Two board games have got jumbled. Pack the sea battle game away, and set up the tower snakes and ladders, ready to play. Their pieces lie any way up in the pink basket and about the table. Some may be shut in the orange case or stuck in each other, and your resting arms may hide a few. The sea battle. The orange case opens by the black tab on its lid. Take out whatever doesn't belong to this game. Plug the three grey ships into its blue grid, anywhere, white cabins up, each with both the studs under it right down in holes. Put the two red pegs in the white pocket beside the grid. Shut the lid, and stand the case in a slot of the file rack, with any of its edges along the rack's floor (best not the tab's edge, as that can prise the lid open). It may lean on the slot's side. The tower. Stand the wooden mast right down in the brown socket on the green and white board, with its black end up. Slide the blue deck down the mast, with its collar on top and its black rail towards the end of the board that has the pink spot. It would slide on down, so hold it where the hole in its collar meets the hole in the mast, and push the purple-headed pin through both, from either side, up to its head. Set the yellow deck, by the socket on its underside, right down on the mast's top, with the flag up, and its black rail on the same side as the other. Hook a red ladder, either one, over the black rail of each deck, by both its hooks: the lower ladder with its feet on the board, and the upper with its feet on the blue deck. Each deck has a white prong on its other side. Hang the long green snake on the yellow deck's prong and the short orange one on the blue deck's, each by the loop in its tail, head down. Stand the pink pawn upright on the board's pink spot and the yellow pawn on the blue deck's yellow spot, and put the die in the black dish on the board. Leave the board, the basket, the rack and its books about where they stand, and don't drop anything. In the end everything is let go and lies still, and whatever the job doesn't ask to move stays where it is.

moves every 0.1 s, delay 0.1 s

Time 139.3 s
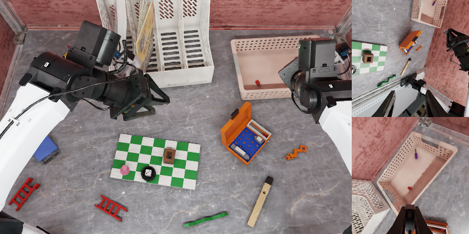C565 R574662354514566574572544447013 L491643323573568503565429529043

R444454483541468483490 L490467473447483485500
R443456480541468483490 L497474474452486486500
R442457477541468484490 L503480477457487487500
R439458474542467484490 L505487481469492491500
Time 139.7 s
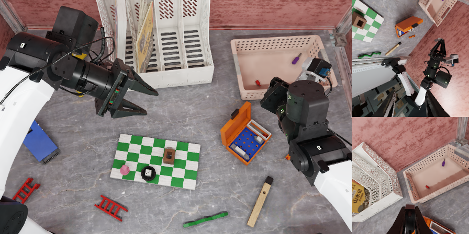C565 R558654344495537593590541489013 L489636319582557491548441565043

R437459471542466485490 L504491485478496494500
R435461467542466485490 L502493488486498496500
R434461464542465485490 L501496490489499498500
R434462461543465486490 L500497491491499498500
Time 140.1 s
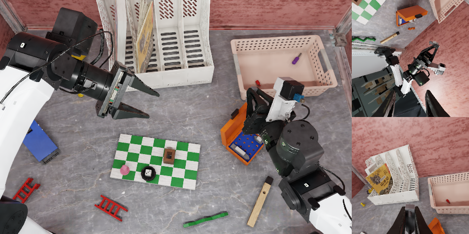C565 R540648334467509594592524530013 L490634318584552488543447573043

R435463458543464486490 L500497491492500499500
R434467456543464486490 L500498493494500499500
R434471454542464485490 L499499495496500499500
R435474454541464486490 L500499497
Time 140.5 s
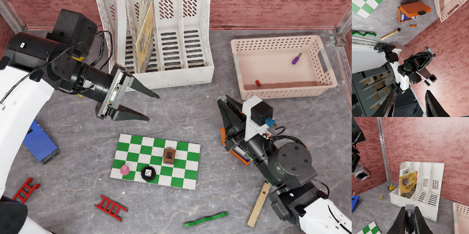C565 R520641324437487576577495563013 L490634316585551485543452576043

R438476454541464486490
R446474461537468489490
R452469466535471491490
R469474473526479496490
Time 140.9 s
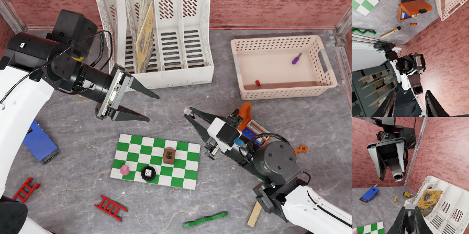C565 R504637316415479548552464577013 L490634316585550484542452577043

R482484479517486498490
R491496485510491499490
R494499489506494499490
R495498491505495500490
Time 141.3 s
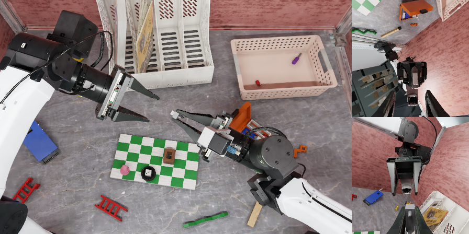C565 R500633312411476538545454577012 L490634316585550484542453577043

R496498493504496501490
R497499495503496501490
R498499497502498501490
R499500498
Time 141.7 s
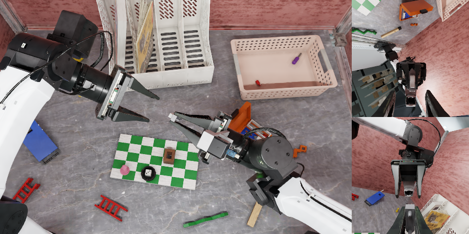C565 R499633311409475534542452577012 L490634316585550484542453577043

hold
hold
R500502501
R500503501
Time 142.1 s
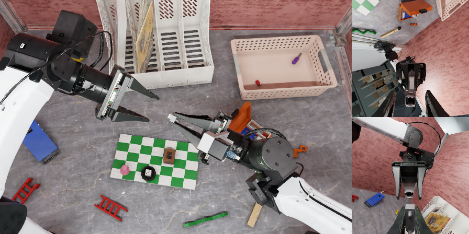C565 R499632310410473533542451576012 L490634316585550484542452577043

R500503501
R500503501
R500503501
R500503501
R500503501 L508503499502500503500
R500503501 L517505497504501505500
R500503501 L520507497504501505500
R500503501 L519508498503500504500
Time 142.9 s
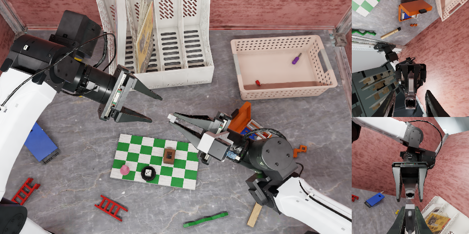C565 R499632310409473533542451576012 L494634314584552484545451575043

R500503501 L514509502502498503500
R500503501 L512510502502498502500
R500503501 L509506502
R500502501 L506503503
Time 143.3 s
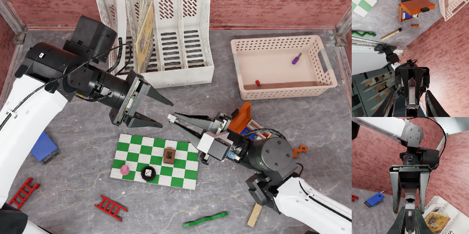C565 R499633310410474534543451576012 L497637313583553484546452575043

L503500504
L502500503
L501501502
hold
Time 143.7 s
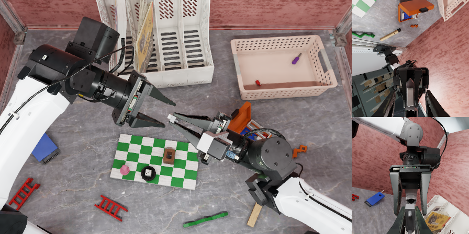C565 R499633311410474534542452577012 L498637314583553485545451575043

hold
hold
hold
hold
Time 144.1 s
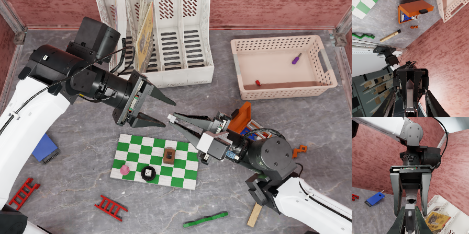C565 R499633311410474534542452577012 L498638314583554486545451574043

hold
L501501499499501500500
L502503499
L502503499
L501502500
L501502500
